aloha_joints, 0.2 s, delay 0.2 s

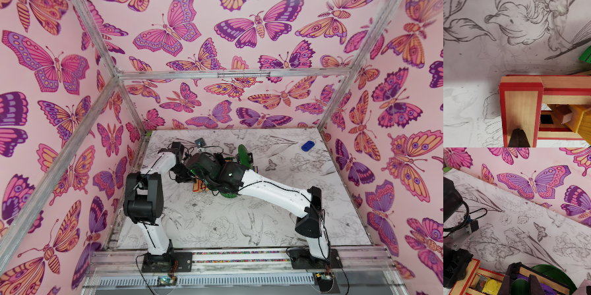R joints 67 118 121 -48 49 19, 325 118 290, 87 13 -48, 28 -92 26, 17. L joints -4 107 76 -56 24 -4, 341 209 61, 0 -41 -91, -1 -91 41, 0. Camera -105 73 888, 62 0 -78, -2 -100 -1
[-0.070, 1.874, 1.324, -0.983, 0.418, -0.074, 0.00, 1.164, 2.062, 2.109, -0.832, 0.847, 0.329, 0.17]

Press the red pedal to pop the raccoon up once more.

[-0.070, 1.882, 1.321, -0.988, 0.414, -0.073, 0.00, 1.187, 2.121, 2.083, -0.843, 0.892, 0.352, 0.15]
